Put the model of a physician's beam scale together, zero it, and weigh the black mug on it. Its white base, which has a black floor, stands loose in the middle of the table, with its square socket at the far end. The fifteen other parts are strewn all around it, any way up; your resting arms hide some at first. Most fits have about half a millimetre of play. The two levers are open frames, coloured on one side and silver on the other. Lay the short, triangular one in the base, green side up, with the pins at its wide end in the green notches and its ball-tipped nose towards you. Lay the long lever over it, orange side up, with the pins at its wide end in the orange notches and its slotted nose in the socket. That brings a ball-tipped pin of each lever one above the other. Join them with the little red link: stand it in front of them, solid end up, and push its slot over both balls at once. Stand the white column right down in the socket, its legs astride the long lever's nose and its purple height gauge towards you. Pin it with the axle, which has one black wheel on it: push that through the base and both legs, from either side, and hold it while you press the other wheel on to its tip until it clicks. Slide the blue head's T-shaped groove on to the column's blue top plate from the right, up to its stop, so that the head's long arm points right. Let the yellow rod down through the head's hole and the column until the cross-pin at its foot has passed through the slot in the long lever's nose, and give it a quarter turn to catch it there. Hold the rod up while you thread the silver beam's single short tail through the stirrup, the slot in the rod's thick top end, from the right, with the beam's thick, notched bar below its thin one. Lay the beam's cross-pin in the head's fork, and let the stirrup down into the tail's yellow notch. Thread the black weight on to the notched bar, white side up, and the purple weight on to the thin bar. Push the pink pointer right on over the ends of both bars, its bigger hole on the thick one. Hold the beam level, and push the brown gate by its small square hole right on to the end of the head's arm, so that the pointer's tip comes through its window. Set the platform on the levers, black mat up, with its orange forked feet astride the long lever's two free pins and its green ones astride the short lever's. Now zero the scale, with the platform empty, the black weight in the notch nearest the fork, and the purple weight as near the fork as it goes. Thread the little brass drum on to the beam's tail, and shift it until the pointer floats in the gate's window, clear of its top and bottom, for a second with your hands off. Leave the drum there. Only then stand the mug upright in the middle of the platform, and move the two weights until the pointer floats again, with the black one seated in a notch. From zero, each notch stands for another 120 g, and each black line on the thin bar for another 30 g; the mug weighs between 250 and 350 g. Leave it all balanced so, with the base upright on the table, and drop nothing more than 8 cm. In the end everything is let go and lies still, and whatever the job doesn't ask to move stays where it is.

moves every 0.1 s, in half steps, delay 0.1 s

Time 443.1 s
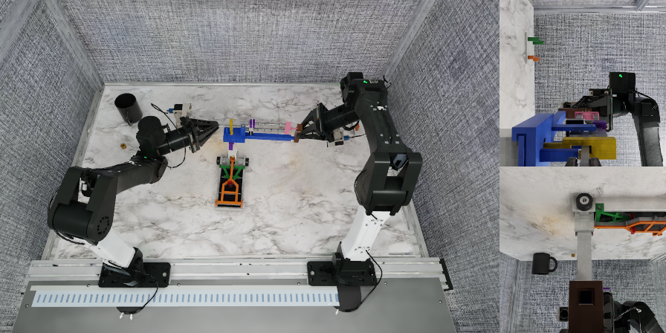C561 R543681381426567511489504401020 L480680386591501542500400502008

R496502500
R494502499
R494502499
R494502499
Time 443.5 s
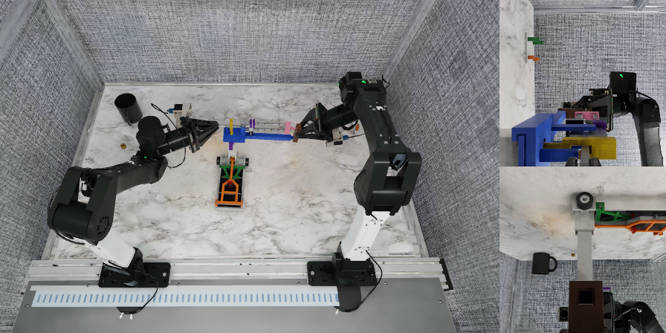C561 R542681381426567511489504401020 L480680386591501542500400502008

R494504499
R494504499
R496504498
R497504499
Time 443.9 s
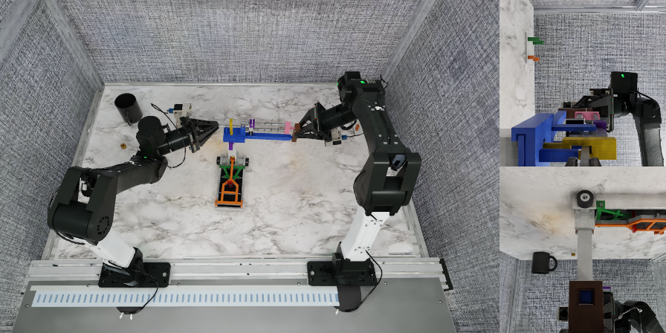C561 R541681381426567511489504401020 L480680386591501542500400503008

R497504499
R497504499
R497504499
R496504498
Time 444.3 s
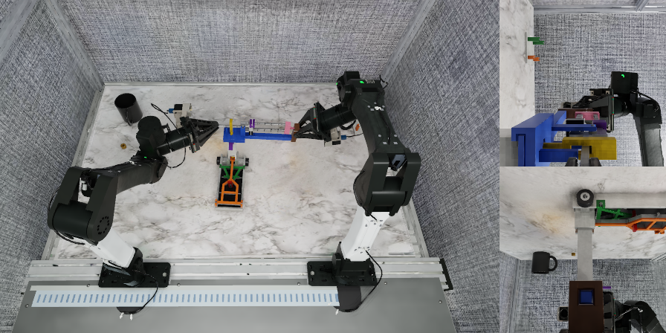C561 R541681381426567511489504401020 L480680386591501542500400503008

R496504498
R499504498
hold
hold
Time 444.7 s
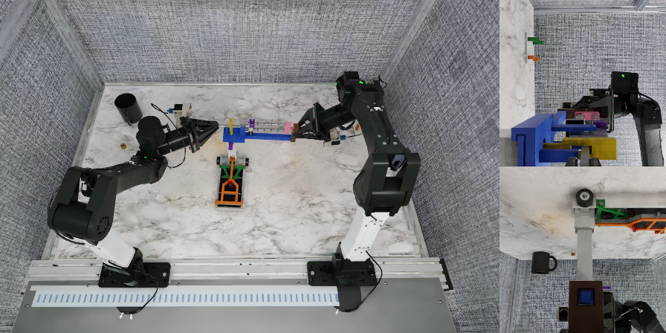C561 R540681381426567511489504401020 L480680386591501542500400503008

hold
hold
hold
R499502498
hold
R497502499
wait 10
R500502500500498500514
hold
R500502500500498500496
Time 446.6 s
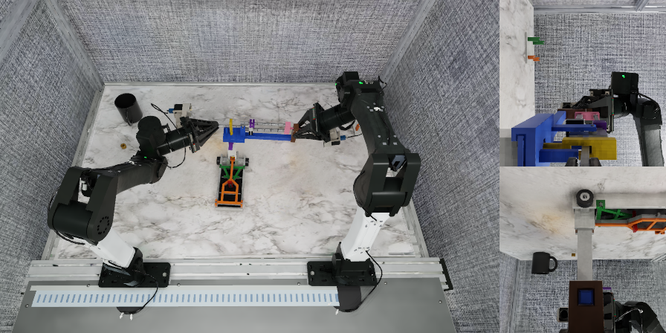C561 R540681381426567511489504401026 L480680386591501542500400503008

R504502502500500500487
R508502505500502500494
R507502503
R506502501
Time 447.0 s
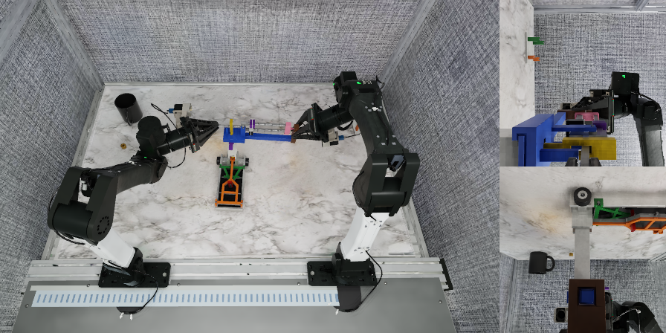C561 R539681381426567510490504401020 L480680386591501542500400503008

R504502502
R504502502500500500523 L500500500500500500510
R503502501500500500523 L500500500500500500510
R503502501500500500512 L501500502500500500506
